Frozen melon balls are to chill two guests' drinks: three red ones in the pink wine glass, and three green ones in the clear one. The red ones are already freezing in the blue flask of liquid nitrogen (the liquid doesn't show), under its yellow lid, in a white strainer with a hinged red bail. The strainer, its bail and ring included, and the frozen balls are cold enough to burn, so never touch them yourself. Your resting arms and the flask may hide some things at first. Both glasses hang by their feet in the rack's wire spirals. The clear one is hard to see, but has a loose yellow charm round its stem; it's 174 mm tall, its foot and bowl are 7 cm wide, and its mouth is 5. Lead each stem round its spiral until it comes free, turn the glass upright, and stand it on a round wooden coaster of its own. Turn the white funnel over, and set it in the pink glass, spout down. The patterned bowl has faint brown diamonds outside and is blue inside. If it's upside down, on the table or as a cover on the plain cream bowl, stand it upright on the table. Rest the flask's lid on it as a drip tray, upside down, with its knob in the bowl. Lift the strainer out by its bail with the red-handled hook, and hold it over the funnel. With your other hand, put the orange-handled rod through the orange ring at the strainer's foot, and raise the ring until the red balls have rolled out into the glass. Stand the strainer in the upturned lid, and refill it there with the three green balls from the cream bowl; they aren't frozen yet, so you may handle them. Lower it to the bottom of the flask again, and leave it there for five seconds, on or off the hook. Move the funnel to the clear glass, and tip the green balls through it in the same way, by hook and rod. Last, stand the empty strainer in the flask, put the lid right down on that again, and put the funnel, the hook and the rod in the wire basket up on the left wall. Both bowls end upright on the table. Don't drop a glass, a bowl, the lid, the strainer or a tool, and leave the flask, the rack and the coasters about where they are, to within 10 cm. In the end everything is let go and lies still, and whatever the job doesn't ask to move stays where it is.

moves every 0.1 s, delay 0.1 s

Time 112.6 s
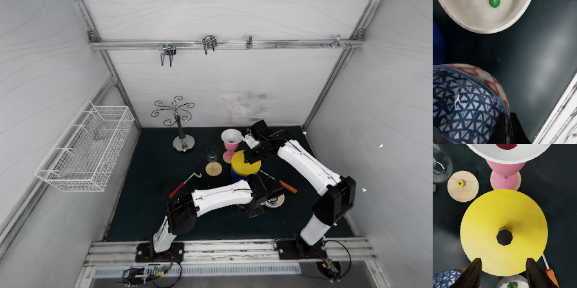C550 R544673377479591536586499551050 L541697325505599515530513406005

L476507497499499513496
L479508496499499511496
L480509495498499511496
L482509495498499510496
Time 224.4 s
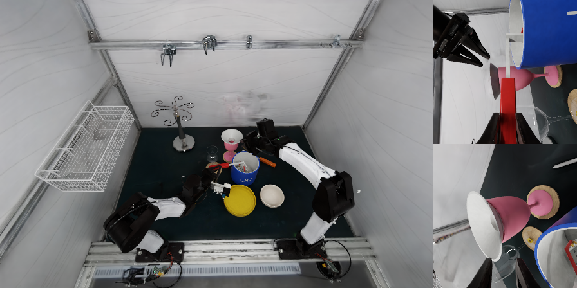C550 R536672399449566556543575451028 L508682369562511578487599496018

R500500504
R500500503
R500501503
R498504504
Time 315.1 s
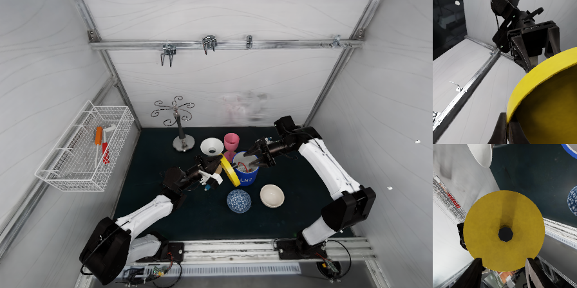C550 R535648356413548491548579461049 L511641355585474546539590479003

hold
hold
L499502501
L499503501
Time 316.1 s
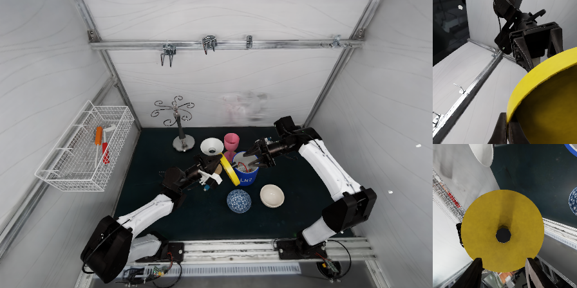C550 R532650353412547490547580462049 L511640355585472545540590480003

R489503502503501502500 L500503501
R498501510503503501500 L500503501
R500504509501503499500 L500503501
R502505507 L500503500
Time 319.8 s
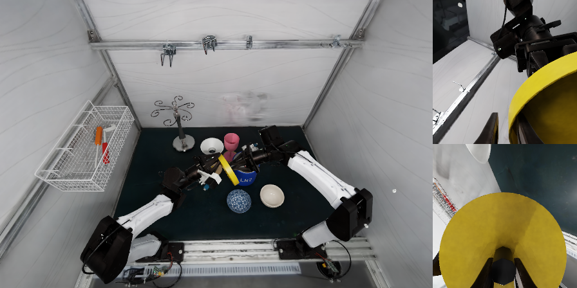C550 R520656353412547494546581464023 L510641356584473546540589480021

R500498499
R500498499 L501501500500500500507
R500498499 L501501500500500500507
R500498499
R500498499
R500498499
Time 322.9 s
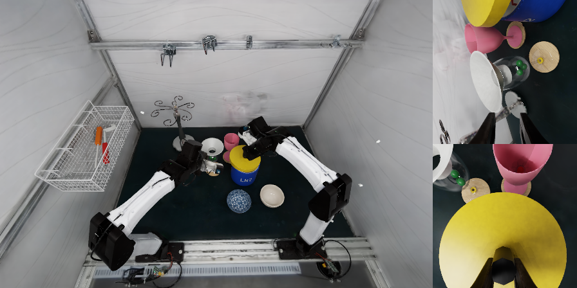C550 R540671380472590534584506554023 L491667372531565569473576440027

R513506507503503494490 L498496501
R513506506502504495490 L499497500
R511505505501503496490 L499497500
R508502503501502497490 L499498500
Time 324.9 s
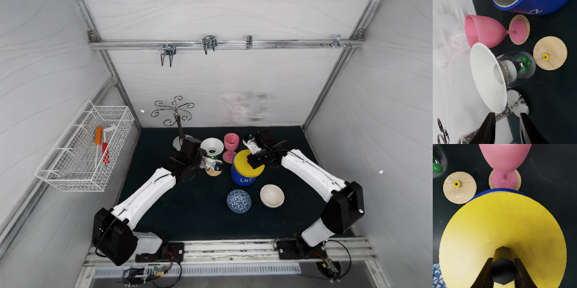C550 R545679378474586543585499552023 L489668376530565570474576440027

R498493503503500502490 L504502503
R498494502 L503503502
R499497502 L503507503
R499501501 L503510504499500501500
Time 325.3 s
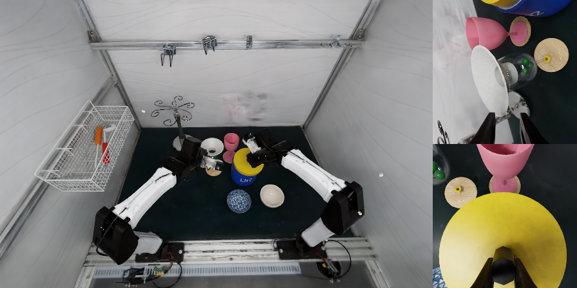C550 R545679379473585545585499552023 L490668377531565570474576441027

R497512501499500500490 L504516508
R495521502497499499490 L504521510
R491514507498499500490 L504519510
R487507512499499500490 L503517509
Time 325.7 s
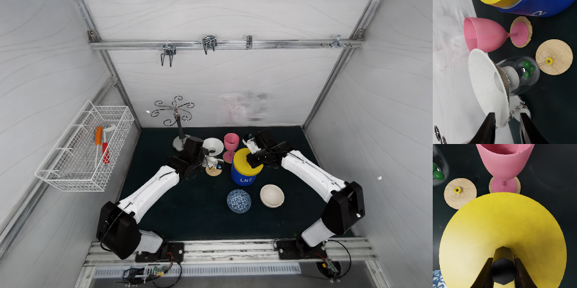C550 R545680379473585545585499552023 L492672380531565570474576441027

R488508511497499498490 L501509506
R491508509496500497490 L500503504500500500500
R495511505494500495490
R497513505493501494490
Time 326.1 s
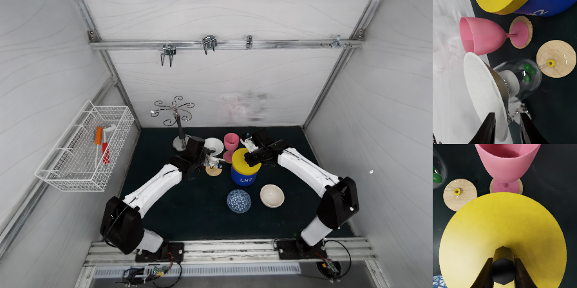C550 R543682381474587542585500552023 L493673382531565570474576441027

R498516504493501494490
R498517503493501494490
R499514502495501495490
R499512501496501495490
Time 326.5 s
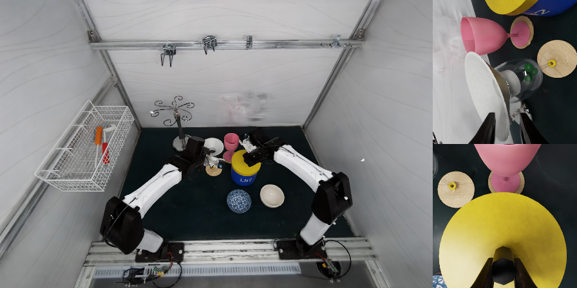C550 R543686382477590537585500552023 L493673382531565570474576441027

R499514500496501495490
R500510501497501497490
R502507502498501499490
R502505502499501500490
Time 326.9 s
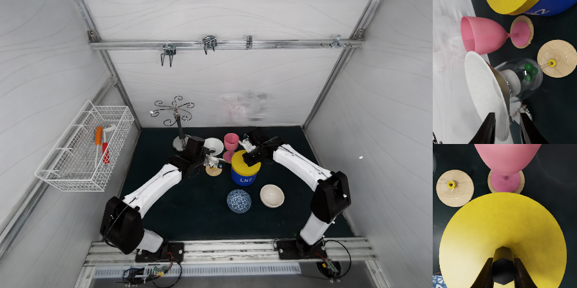C550 R543686382477590537585500552023 L493673382531565570474576441027

R501505502
R500505501
R500505501
R500505501
R500505501
R501505501
R500505501
R500505501
R500505501
R500505501
R500505501
R500505501
R500505501
R500505500
R500504501499501500520 L500500500500500500495
R500504500499500500520 L500500500500500500495
R500504500499500499515 L500500500500500500495
R501501496 L500500500500500500495
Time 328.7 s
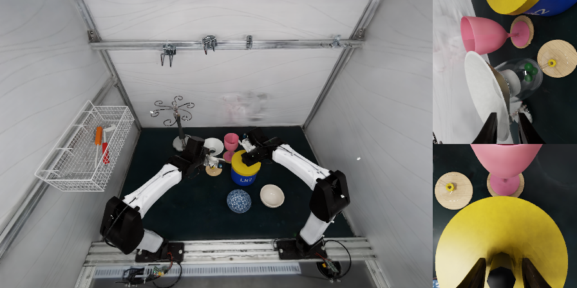C550 R542687383477590537585500552042 L493673382531565570474576441023

R502497495 L500500500500500500495
R501497495 L500500500500500500495
R502497495 L500500500500500500495
R501497496
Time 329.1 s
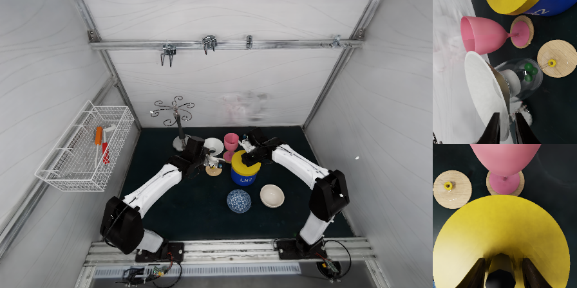C550 R543688382478590536585500552043 L493673382531565570474576441015

R501496498
R501496498
R501496498
R501496499
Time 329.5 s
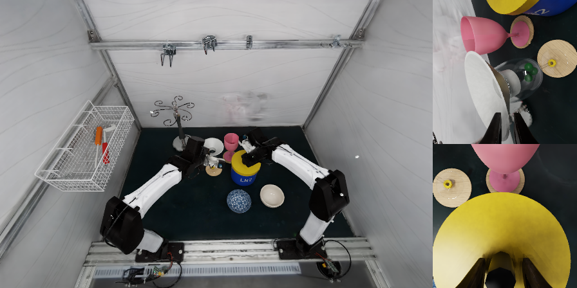C550 R543688382478591536585500552043 L493673382531565570474576441014

R501496499500500500507 L500500500500500500495
R500496500500500501507 L500500500500500500495
R499496501
R499496502
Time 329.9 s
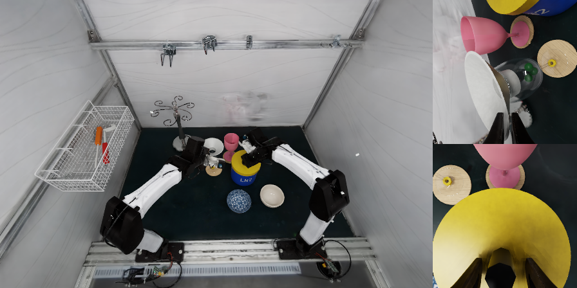C550 R543688381479591535585500552049 L493673382531565570474576441009

R498496502
R498496502
R500488500
R502480497503500501500
R505469491 L500500500500500500495
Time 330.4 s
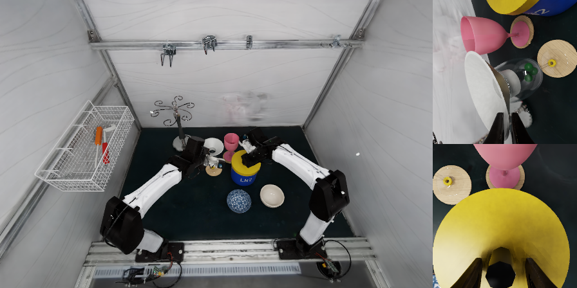C550 R543686382478591535585500552049 L493673382531565570474576441009

R508463486 L500500500500500500495
R511462484 L500492499500500500495
R512466482 L499483499
R510482483497500498500 L499472499
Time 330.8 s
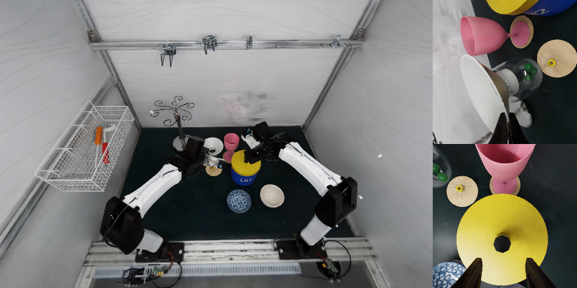C550 R545671379476588540585500552049 L493672382531565569474576440002

R507495485495500497500 L500464500500500500500
R504504490495500497500 L494460497500499499508
R502506495496500498500 L488459494499497498500
R501506498497500499500 L472462486499494495500
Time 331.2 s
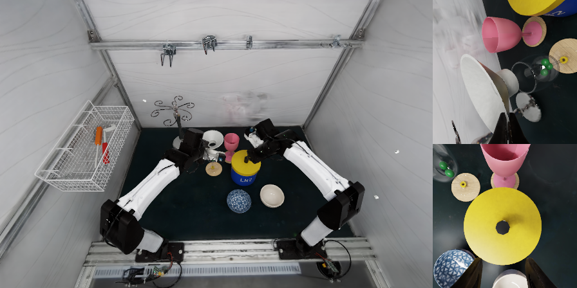C550 R547669375477590538585500552049 L492658383531562572476578443003

R501506500 L459459480500492491500
R500506500 L449456474502490488500
R500505501 L447451473505489486500
R499505501 L449453475505490485500
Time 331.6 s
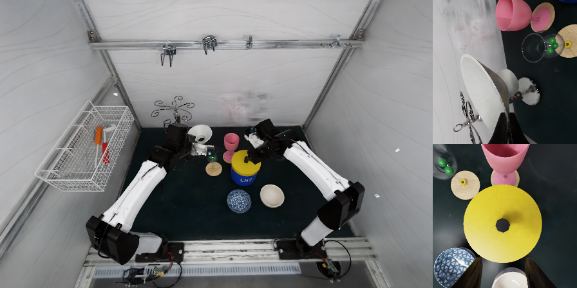C550 R547669375477590537585500552049 L478648379528559576487580442003

R499505501 L451457477504490486500
R499505501 L452459479504491486500
R499505501 L455460479504492486500
R499504501 L455459479504493486500
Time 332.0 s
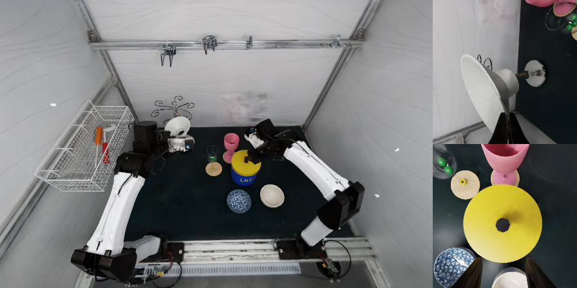C550 R547669375478590537585500552049 L456632374521549584508585448003

R499503501 L456458479505493486500
L456459478505494486500
L457461478504495485500
L456466480503497486500
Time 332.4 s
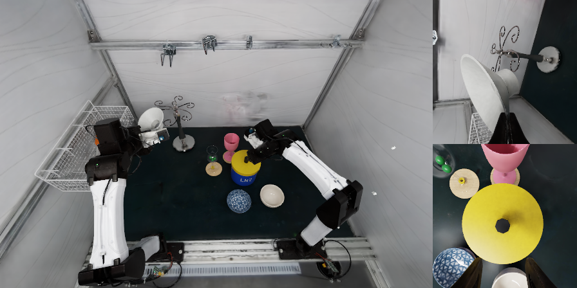C550 R547670375478591536585500552049 L436617368512540591525587458003

L456471485503499486500
L453482490501501487500
L452488492501503489500
L450492495501505491500
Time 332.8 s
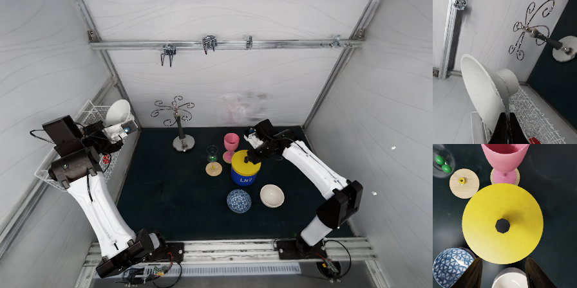C550 R547670375478591536585500552049 L413608364505535593539585466003

L450495496501507493500
L459498498501508494500
L468500499501508494500
L490502499501508495500
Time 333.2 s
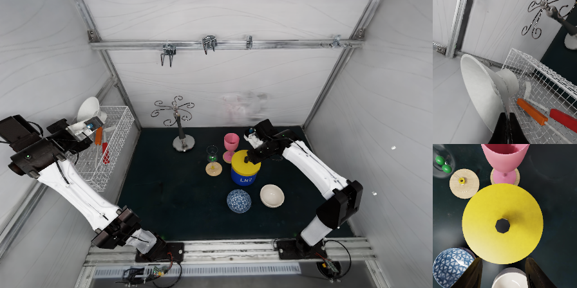C550 R547670375478591536585500552049 L392606363506534594543584467003

L504501498501507496500
L513501498500506496500
L512499498501505497500
L510499499501504497500
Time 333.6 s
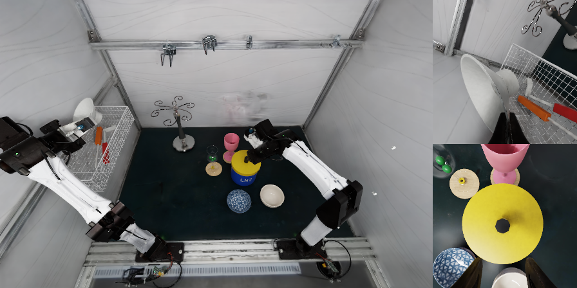C550 R547670375478591536585500552049 L392606362509534594543584466003

L508501500500504497500
L506501500500503497500
L504501500
hold
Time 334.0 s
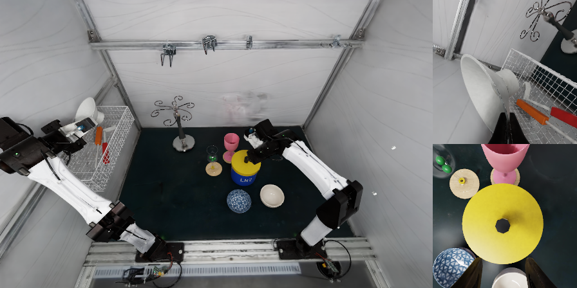C550 R547670375478591536585500552049 L393606362512533594544583465003

hold
hold
L498501501
hold
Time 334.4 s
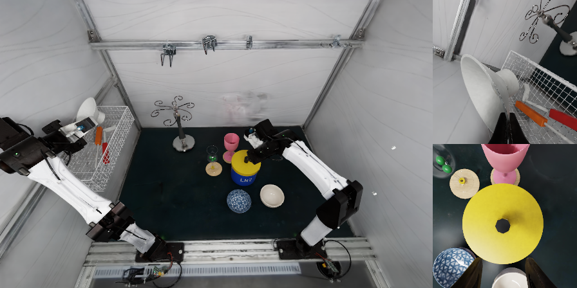C550 R547670375478591536585500552049 L394606362513533594544582465003

hold
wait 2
L501508501498500501500
L502516501497500501500
L501529501494500501500
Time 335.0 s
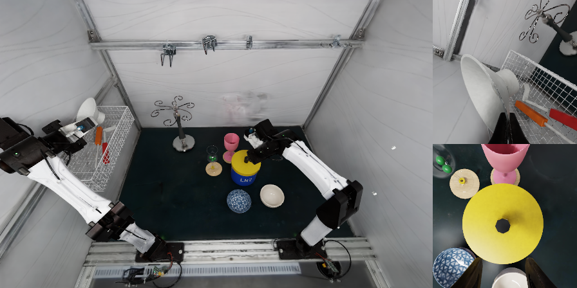C550 R547670375478591536585500552049 L393607363514533593545582464003

L501535500493499504500
L502529499494499506500
L502524499495499507500
L500511499498499507500
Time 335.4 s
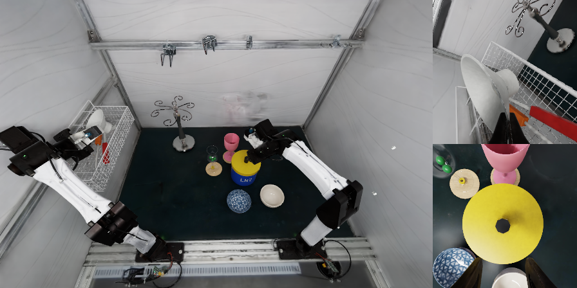C550 R547670375478591536585500552049 L394620363515541590547577457003

L500504499499499507500
L501499499500499506500
L502498499500499505500
L503498499500499504500
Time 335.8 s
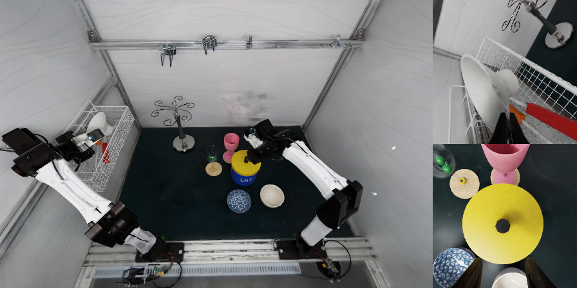C550 R547670375478591536585500552049 L393621363514542590545578456003

L503499498500499503500
L503503498
L501509499
L499516500
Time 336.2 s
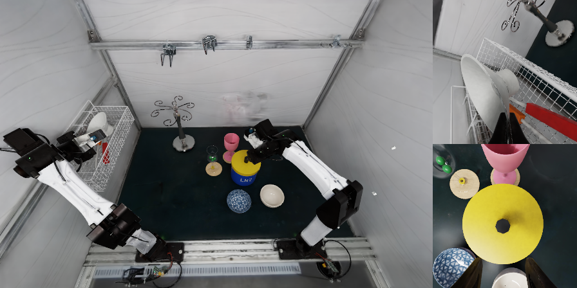C550 R547670375478591536585500552049 L394622362513542590543579457003

L498521502
L497519502
L497515502
L497506502502500503500
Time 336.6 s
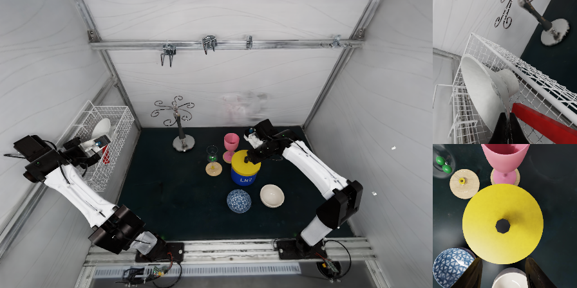C550 R547670375478591536585500552049 L394629362513543589544578455003

L498501501
L498498501501500502514
L499498501501500501510
L499500500500500500505
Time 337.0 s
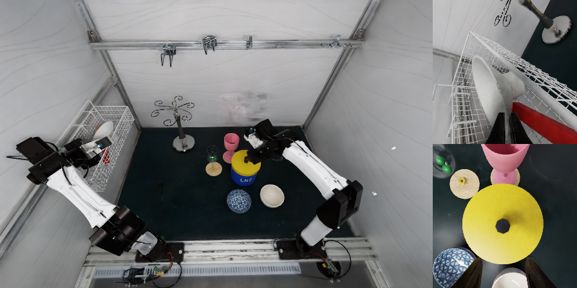C550 R547670375478591536585500552049 L394630362512542590542579457014

hold
hold
hold
hold
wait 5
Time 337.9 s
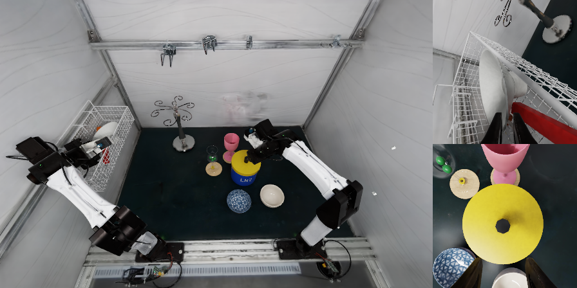C550 R547670375478591536585500552049 L394630362512542590542580457013

hold
hold
L501494495
L502489490501500499500
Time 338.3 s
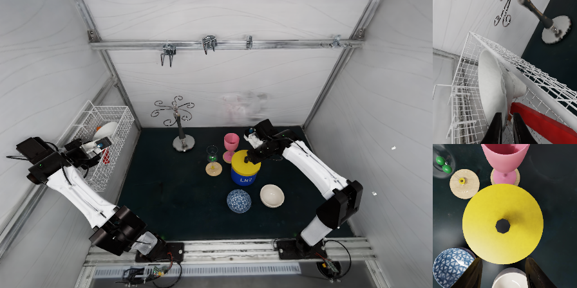C550 R547670375478591536585500552049 L394630362513543590542579456013

L501487486
L499491483500500496500
L501484487501500494508
L504477491503500491508
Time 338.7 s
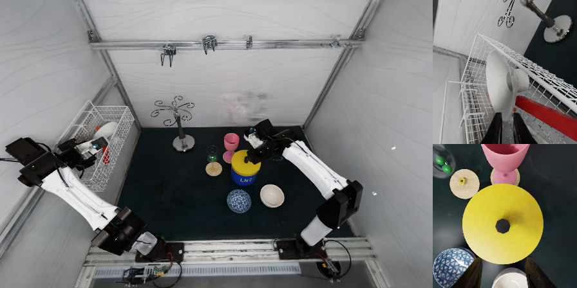C550 R547670375478591536585500552049 L394625358510542590542580458014

L508468496505501492511
L510463498507501492507
L511466500506502495507
L511473501505502498500
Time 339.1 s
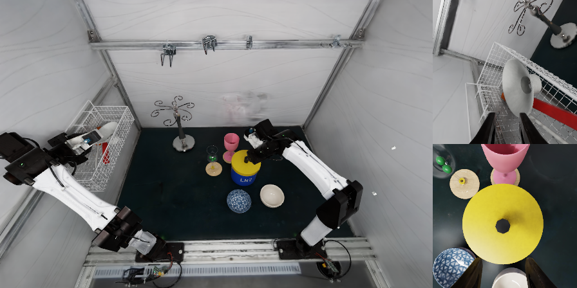C550 R547670375478591536585500552049 L395613357511536593543582463027

L507486502503502498500
L504497502501501496500
L501502503500501496500
L501503503500501496500
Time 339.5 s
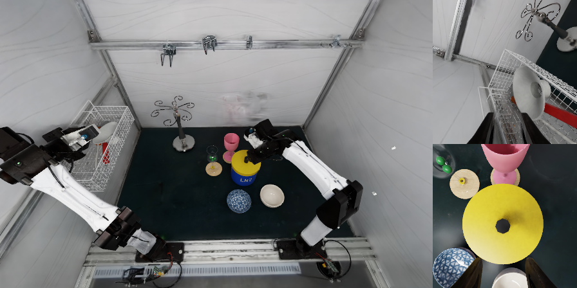C550 R547670375478591536585500552049 L396607356510533594541584466029

L501503503500501496500
L501503503500501496500
L501503502500501497500
L500502502
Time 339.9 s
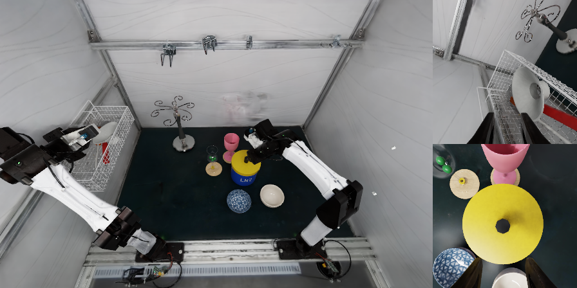C550 R547670375478591536585500552049 L397608356512533594543583465029

hold
hold
hold
hold
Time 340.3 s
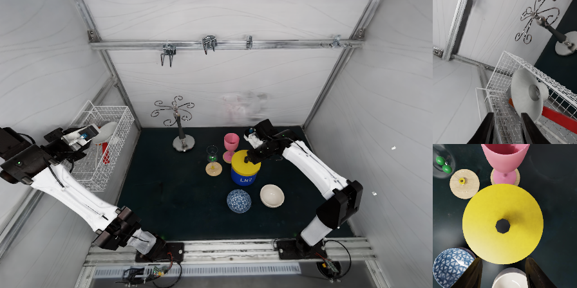C550 R547670375478591536585500552049 L397608357512533594544583465029

hold
hold
hold
hold
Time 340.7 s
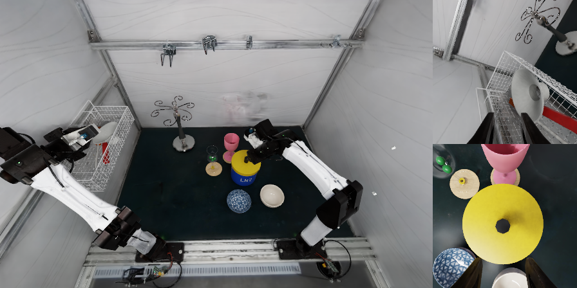C550 R547670375478591536585500552049 L397608357512533594544583465029

hold
hold
hold
hold
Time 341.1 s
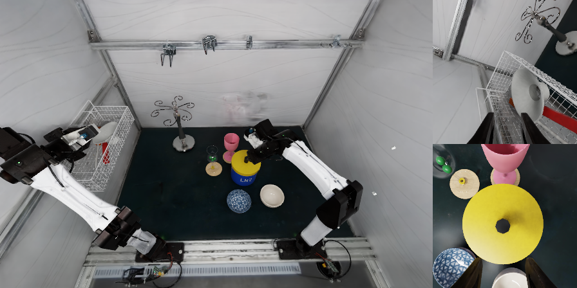C550 R547670375478591536585500552049 L397608357512533594544583465029

hold
hold
hold
hold
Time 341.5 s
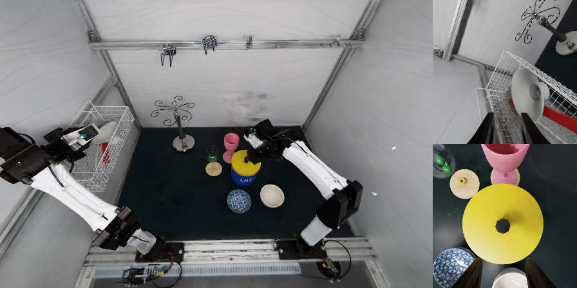C550 R547670375478591536585500552049 L397608357512533594544583465029

done
